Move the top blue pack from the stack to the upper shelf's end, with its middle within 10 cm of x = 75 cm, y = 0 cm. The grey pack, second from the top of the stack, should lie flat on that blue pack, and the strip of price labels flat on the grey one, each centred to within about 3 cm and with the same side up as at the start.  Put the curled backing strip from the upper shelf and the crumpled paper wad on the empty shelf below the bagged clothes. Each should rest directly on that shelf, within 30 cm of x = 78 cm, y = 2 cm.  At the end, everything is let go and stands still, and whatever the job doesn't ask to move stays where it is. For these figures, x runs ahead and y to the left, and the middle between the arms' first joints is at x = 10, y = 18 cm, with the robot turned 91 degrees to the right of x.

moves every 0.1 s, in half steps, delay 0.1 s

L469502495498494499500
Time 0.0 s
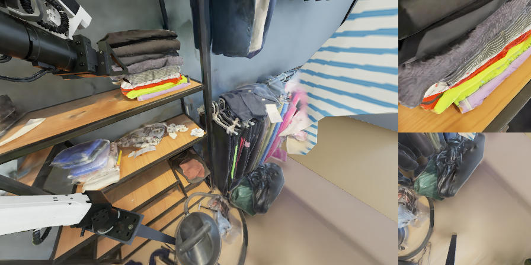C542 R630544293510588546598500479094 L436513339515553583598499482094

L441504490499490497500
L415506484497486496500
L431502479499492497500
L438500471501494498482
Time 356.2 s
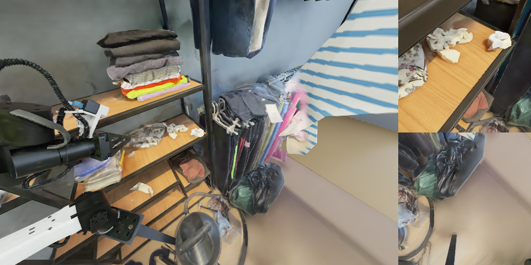C542 R630544293510588546598500479094 L432558317533552579594492466027

L487582499494480508495
L485566500496480509495
L470564499495478511495
L457568498493478515495
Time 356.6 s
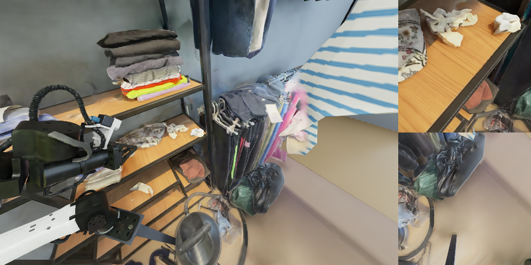C542 R630544293510588546598500479094 L433569316529556578595494469020

L451584492489478519495
L458572491489482519495
L443572489484480521495
L429574487481476522495
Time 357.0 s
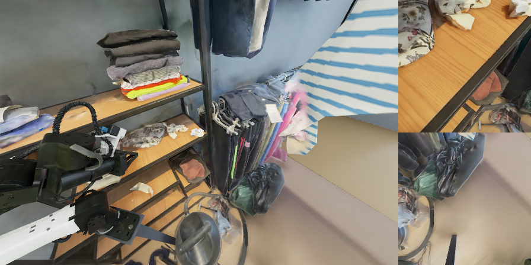C542 R630544293510588546598500479094 L430579315523560577596497474013

L420582483477476525495
L414582480469472523495
L412574481467468520495
L410558480470462512500
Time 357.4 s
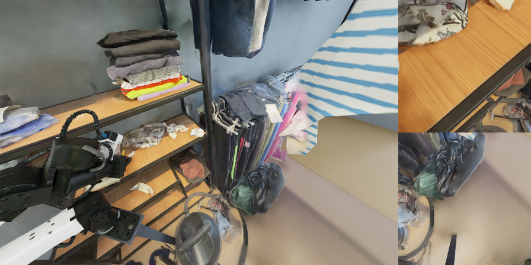C542 R630544293510588546598500479094 L421586316509565575599500488003

L419550475472464507500
L424540469477464502500
L424534465480462500500
L429530454483462499500
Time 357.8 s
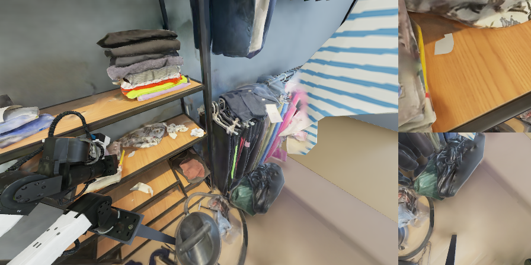C542 R630544293510588546598500479094 L403589315486571569598501519000

L439528447483466499500
L465528453483480499500
L478526452480484495500
L485524451480486491500
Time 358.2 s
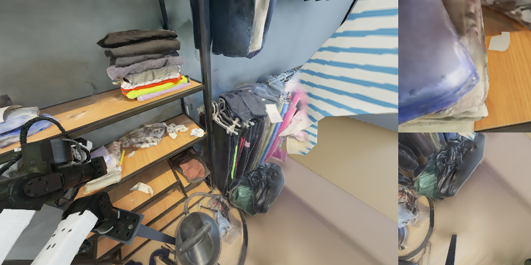C542 R630544293510588546598500479094 L392590311470571564591501541000

L485520451481482489500
L496514461485490491500
L505508469486498491500
L505502471488496492500
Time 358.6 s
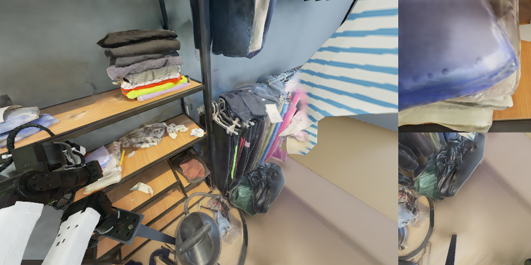C542 R630544293510588546598500479094 L388592306466575557586500551000

L499500469488492492500
L501500470488494492500
L501502470486494491500
L505504471486496491500
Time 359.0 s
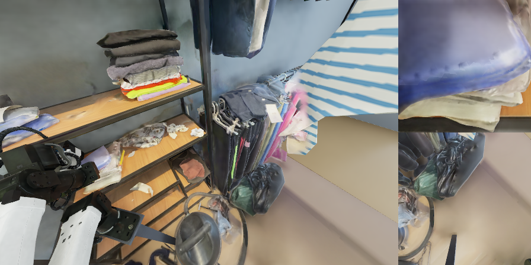C542 R630544293510588546598500479094 L386592303464576555583500555000

L509506476487498490500
L512506479489500490500
L515504483489502490500
L516504485490502493500
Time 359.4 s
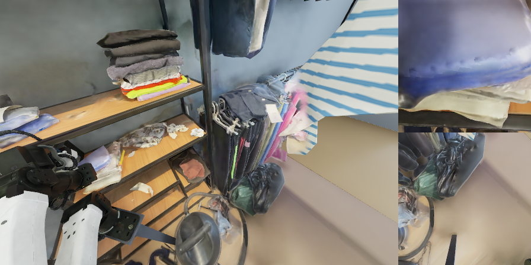C542 R630544293510588546598500479094 L384592301463577552581500559000

L515502487490502493500
L513504486490500493500
L511504485490500493500
L509504486492498494500
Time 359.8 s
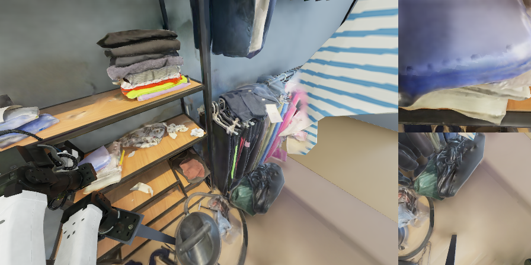C542 R630544293510588546598500479094 L385592301464578551582500557000

L506506487494498495500
L504504491
L502502496
hold
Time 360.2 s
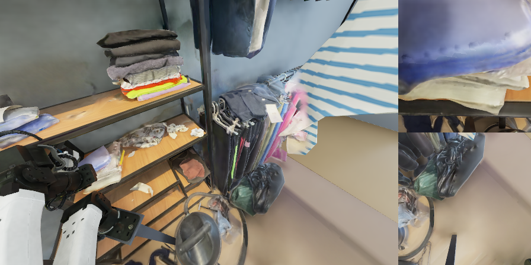C542 R630544293510588546598500479094 L386592299467581549582499557000

hold
hold
hold
L485498491499490502500
L471500482499482502500
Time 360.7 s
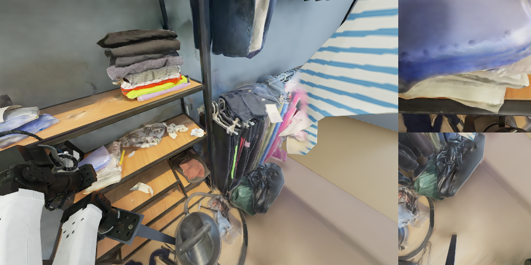C542 R630544293510588546598500479094 L386592299467581548582499558000

L457502478501478503500
L456506482503482504500
L463504503510496507500
L464504521516506514500
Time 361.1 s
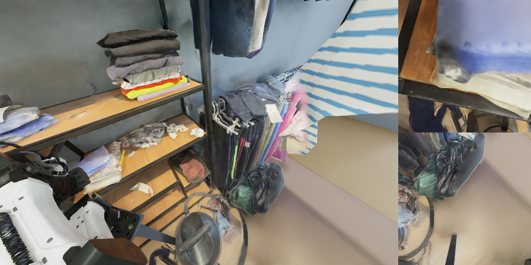C542 R630544293510588546598500479094 L380593293459582539570500572000

L465506532518512517500
L465512537520512518500
L463510538522512519500
L459504536523514522500
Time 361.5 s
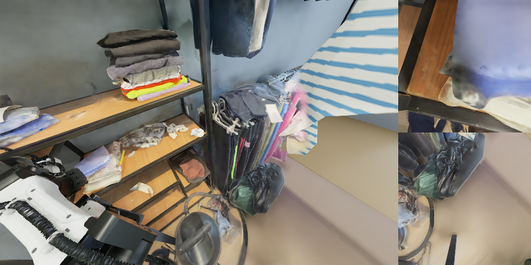C542 R630544293510588546598500479094 L375593295454578544569500573000

L458500533524514524500
L460498534524516524500
L474500532518516519500
L484500526513516515500
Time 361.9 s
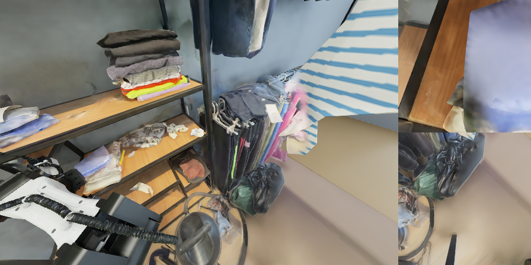C542 R630544293510588546598500479094 L370594297450571549569499572000

L502500514504514506500
L515504505496510498500
L537504495490510489500
L554500488483512483500
